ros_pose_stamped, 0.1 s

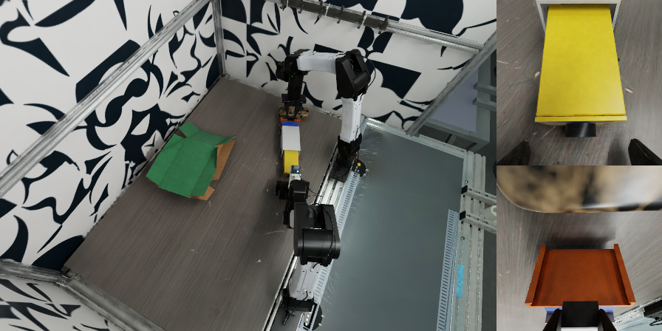R 286 -375 91, -15 33 -93, -92 -39 1, 29. L 173 -107 23, 33 -79 -52, -92 -39 0, 83. Camera 127 384 944, 22 -45 -87, -90 -44 0
right_pose: {position: {x: 0.2860, y: -0.3754, z: 0.0905}, orientation: {x: -0.819, y: 0.544, z: 0.156, w: 0.097}}
right_gripper: {position: 0.0290}
left_pose: {position: {x: 0.1726, y: -0.1070, z: 0.0227}, orientation: {x: 0.726, y: -0.481, z: 0.410, w: 0.272}}
left_gripper: {position: 0.0832}

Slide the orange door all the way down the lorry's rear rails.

right_pose: {position: {x: 0.2860, y: -0.3756, z: 0.0905}, orientation: {x: -0.819, y: 0.544, z: 0.156, w: 0.097}}
right_gripper: {position: 0.0154}
left_pose: {position: {x: 0.1698, y: -0.0973, z: 0.0198}, orientation: {x: 0.728, y: -0.481, z: 0.406, w: 0.273}}
left_gripper: {position: 0.0841}
